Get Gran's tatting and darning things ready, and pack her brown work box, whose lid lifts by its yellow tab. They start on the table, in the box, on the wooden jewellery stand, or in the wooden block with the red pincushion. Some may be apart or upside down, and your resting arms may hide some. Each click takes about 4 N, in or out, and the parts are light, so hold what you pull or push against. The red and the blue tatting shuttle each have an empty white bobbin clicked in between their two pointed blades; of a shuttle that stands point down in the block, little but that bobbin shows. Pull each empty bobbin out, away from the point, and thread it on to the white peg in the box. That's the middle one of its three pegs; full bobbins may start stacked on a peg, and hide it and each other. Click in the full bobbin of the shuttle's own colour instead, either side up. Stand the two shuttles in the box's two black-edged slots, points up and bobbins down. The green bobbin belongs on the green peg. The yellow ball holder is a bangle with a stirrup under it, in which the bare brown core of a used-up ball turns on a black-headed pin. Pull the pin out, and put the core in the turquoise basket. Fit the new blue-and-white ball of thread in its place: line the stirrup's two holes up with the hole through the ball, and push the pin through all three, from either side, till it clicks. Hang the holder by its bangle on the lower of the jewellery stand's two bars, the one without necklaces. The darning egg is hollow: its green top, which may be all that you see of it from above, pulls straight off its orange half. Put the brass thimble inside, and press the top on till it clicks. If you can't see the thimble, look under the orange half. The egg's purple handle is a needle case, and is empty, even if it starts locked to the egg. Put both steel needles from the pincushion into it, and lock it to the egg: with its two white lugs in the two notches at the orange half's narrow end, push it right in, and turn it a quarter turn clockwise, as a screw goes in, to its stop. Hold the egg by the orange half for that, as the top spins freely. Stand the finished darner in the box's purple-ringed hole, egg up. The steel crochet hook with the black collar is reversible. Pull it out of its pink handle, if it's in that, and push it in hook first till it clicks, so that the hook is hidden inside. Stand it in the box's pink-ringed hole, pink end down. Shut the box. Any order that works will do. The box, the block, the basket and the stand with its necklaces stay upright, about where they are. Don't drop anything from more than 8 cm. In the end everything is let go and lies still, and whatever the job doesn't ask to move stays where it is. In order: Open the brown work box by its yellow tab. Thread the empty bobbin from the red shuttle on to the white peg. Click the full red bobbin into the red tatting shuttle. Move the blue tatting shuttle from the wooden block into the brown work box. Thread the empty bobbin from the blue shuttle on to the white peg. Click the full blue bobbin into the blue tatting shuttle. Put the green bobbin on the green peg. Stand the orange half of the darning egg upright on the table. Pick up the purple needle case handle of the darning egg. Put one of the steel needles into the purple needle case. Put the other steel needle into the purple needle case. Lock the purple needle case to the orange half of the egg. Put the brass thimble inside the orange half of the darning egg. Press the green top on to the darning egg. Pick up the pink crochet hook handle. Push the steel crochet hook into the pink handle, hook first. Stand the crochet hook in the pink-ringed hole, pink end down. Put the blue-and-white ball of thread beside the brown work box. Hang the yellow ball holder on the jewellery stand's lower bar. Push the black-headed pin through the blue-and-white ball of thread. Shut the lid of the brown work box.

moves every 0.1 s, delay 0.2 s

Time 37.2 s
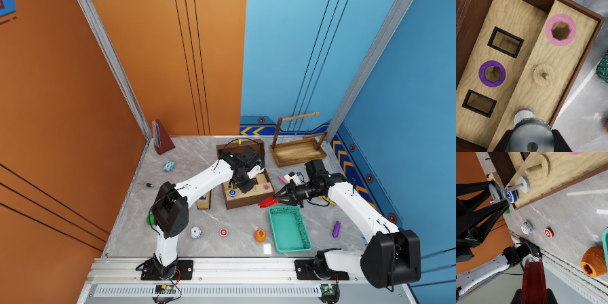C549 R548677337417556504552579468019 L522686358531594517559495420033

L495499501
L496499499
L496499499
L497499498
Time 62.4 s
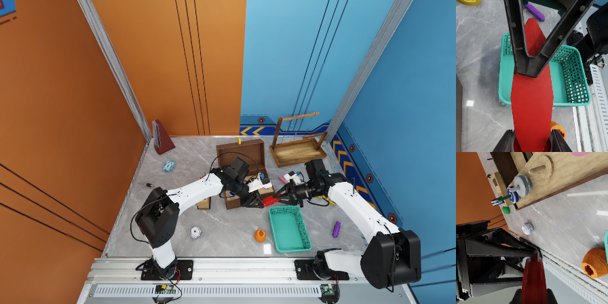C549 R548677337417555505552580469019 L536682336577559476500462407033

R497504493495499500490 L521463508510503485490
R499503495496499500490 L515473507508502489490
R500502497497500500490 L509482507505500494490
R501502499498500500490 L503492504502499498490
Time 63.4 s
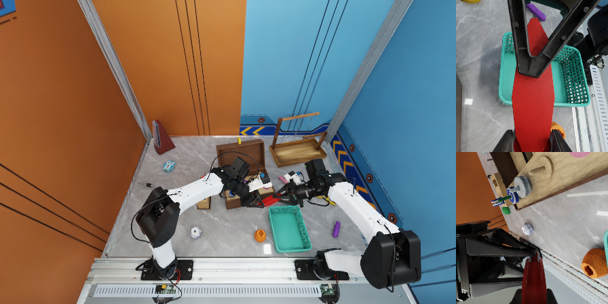C549 R548677337417556505552580469019 L537682336577559476501461408033

hold
hold
hold
hold
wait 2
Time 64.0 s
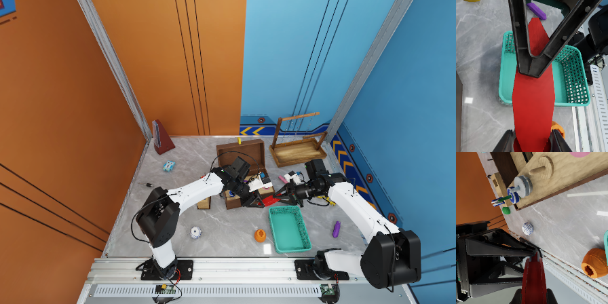C549 R548677337417555505552580469019 L536682336576560476502461408033

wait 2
L500500500501500500516
R500501499 L500500500501500500516
L500500500500500500515
hold
L499499500
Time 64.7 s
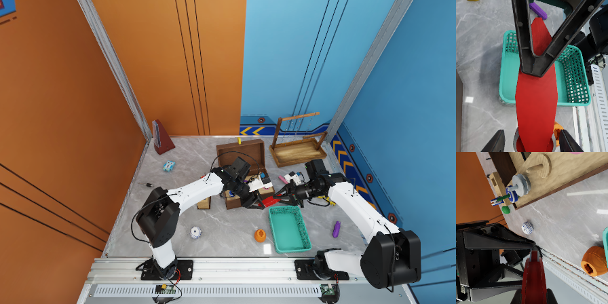C549 R548677337417556504552579468019 L536682336576560477502462408047

L497498500
L486490503
L476482506
L464479508501496503500
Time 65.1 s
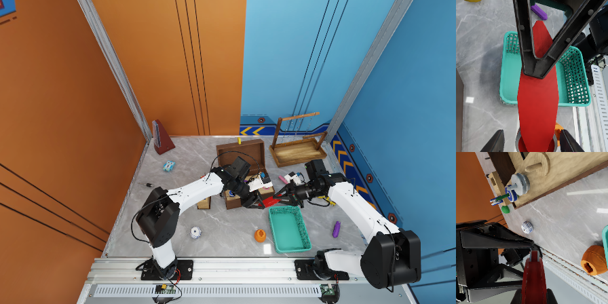C549 R548677337417556504552579468019 L536682336576561477503462408047

L458478506502493504500
L447479503503486509500
L439484505504480513500
R494497510501499499490 L426493508502472519500
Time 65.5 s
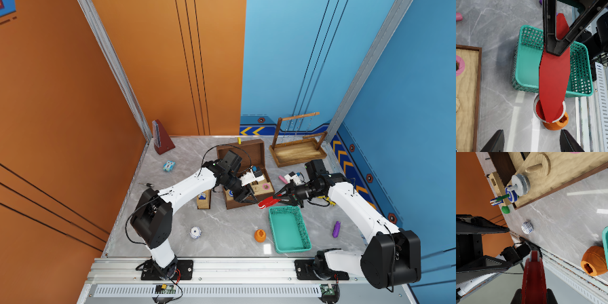C549 R548677337417556504552579468019 L527677341575563483511462408048

R488494519502498498490 L418499510500466522500
R480489539504498495490 L412502512499462524500
R474483555507498493490 L410504512499460525500
R474483565511497490490 L415505510498462523500
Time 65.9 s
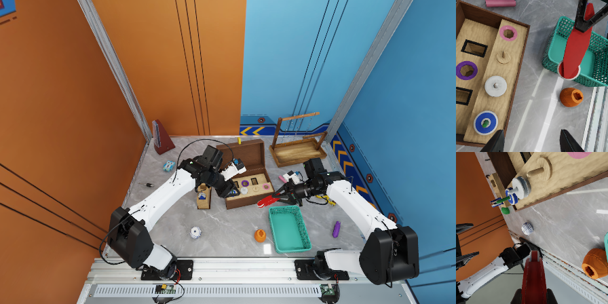C549 R546677339417556503553579468019 L506670346567574508541472413048

R477488568514497486490 L420505508498464522500
R488503566519494478490 L430504506498468519500
R497516562524491470490 L439501505500472516500
R510528548526489466490 L451497504501478512500
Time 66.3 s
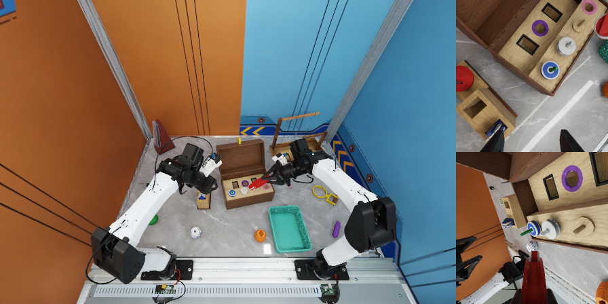C549 R537672359422563505561577480019 L482669352543585529575485435048

R518533537526488464490 L460494503502482510500
R521532525522489469490 L474495501502488507500
R518527523519491474490 L485496499502493504500
R512525518514494482490 L491497497501496502500
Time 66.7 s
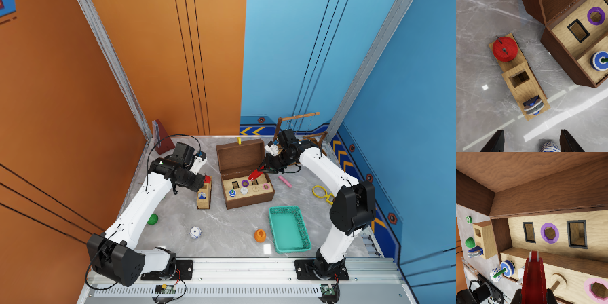C549 R538680373441580515581559503019 L468669354525590537588495454048

R507528514509496489490 L494497496
R504524509505498493490 L495497496
R502515508504499495490 L495496497
R500506509504499497490 L496496497
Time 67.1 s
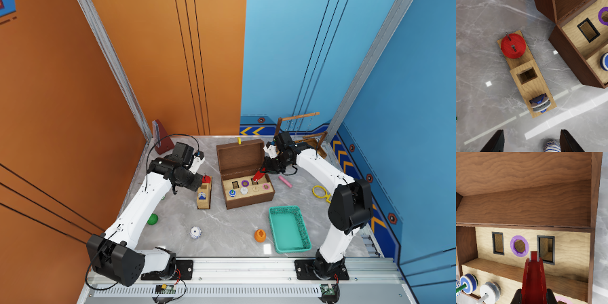C549 R542687377453586521588545514019 L467669354522590537590496456048

R499503507503499497490 L496496497
R499503506502499498490 L496496497
R499504505502499498490 L496496497
R499503505502499498490 L496496497
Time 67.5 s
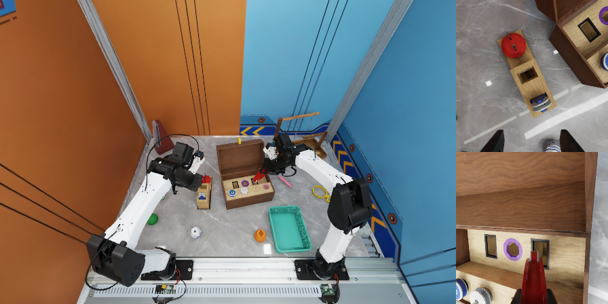C549 R542689378454586522589543515019 L467669354522590537590496457048

R499504505 L497497497
R499504504 L497499498
R499504504 L499501499
R500504504 L499502499
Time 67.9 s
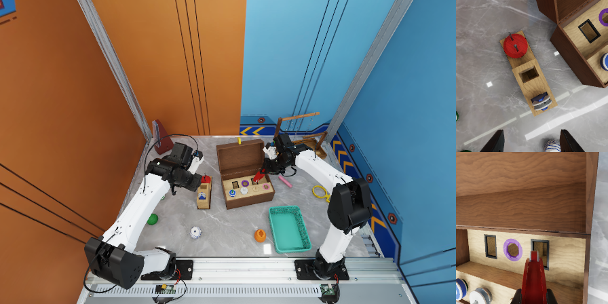C549 R542689378454586522589543516019 L466668353521590539590497457048

R500504504 L499503499
R500504504 L500503499
R500504504 L500502500
R500504504 L500502500
R499504504 L500502500
R499504504 L500502500
R499503503 L500502500
R499501502 L500502500
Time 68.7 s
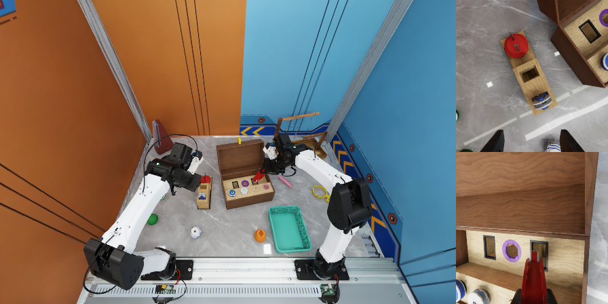C549 R542689378455586522589543516019 L466667353521589539591497458048

R499500502 L500502500
L500502500
L500502500
L500502500
L500502500
L500502500
L500502500
L500502500
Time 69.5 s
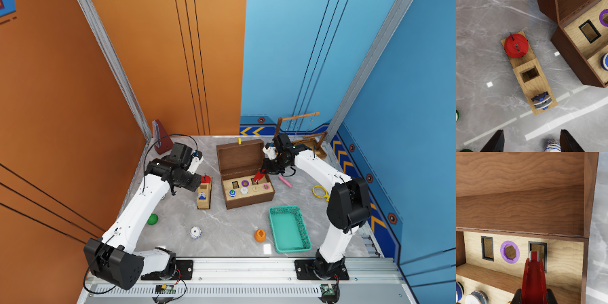C549 R542690378456587523589542517019 L466667353521589539591497458048

R499499501 L500502500
R500498501
R499498501
R500498501
R500498501
R500499501
R501500501499500500490
R501501501
R502502502
R502501501
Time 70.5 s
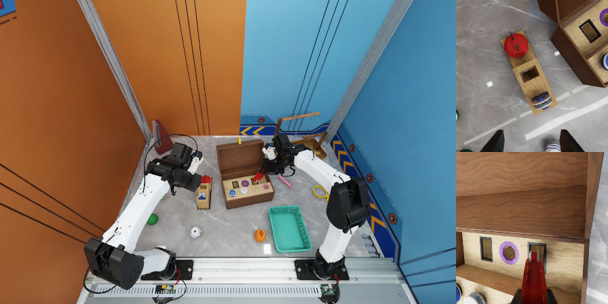C549 R542690379456587522590541517019 L466668353521590539591497458048

R502501501
R502502501
R503503501
R504504501
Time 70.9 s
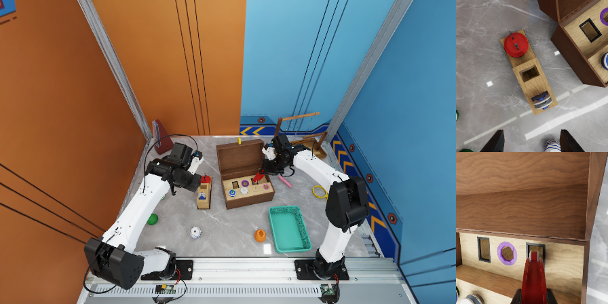C549 R542691379456587522590541517019 L466668353521590539591497458048

R506505500
R507506499
R507506498498500499490
R507506498
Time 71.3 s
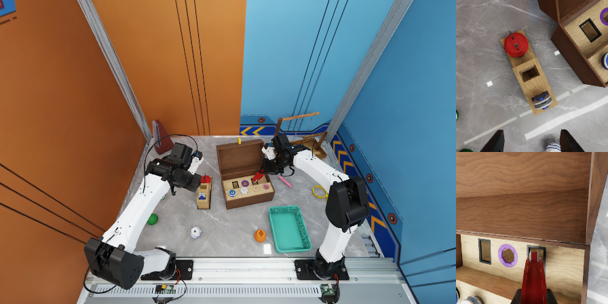C549 R542691379456587523589541518019 L466668353521590539591497458048

R505505497498500497490
R503504496499501494490
R501503496499501491490
R500503496500502487490
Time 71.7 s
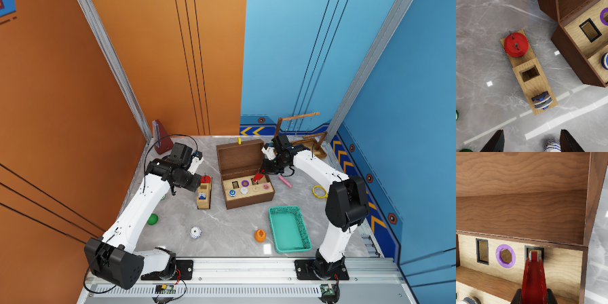C549 R542692380456587523590540519019 L466668353521590539591497458048

R500502496500502485490
R502502496500503488490
R503501497500504488490
R503500497500504488490
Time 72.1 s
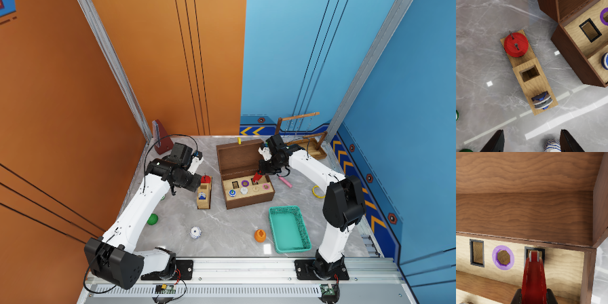C549 R540692379465590524593530522019 L466668353521590539591497458048

R502500497500504489490
R501501497500504489490
R501502496499505488490
R501502496499505489490
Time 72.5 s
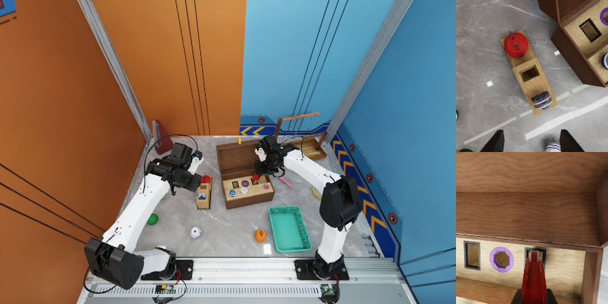C549 R538692379474593527595520523019 L466668353521590539591497458048

R501503496500504490490
R501504496500504491490
R501504497500504492490
R501505498500504493490
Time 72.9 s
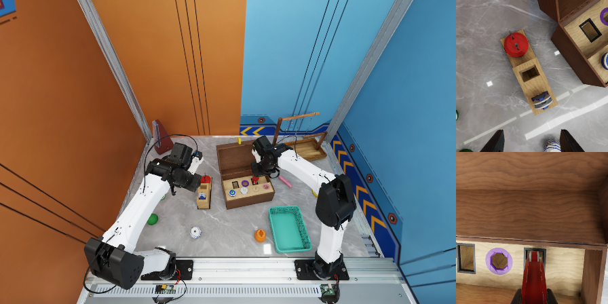C549 R537693378483595528597510522019 L466668353521590539591497458048

R501505498500504494490
R501505499500504495490
R501505499500503497490
R501505499500503498490
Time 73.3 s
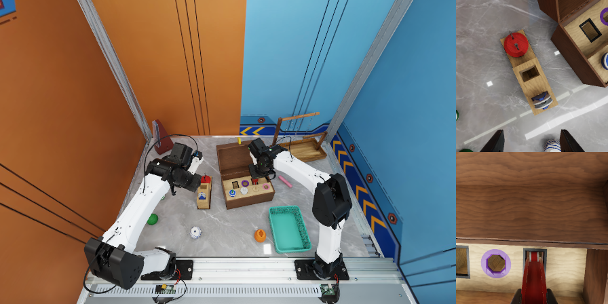C549 R536695378490595529598504522019 L466668353521590539591497458048

R501505499500503499490
R501508499499503499490
R500511499499503499490
R500512499
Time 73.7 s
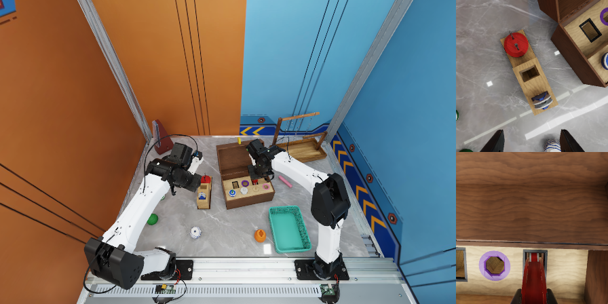C549 R535696377492595529598502521019 L466668353521590539591497458048

R500510498
R501508498
R501506498
R501506498
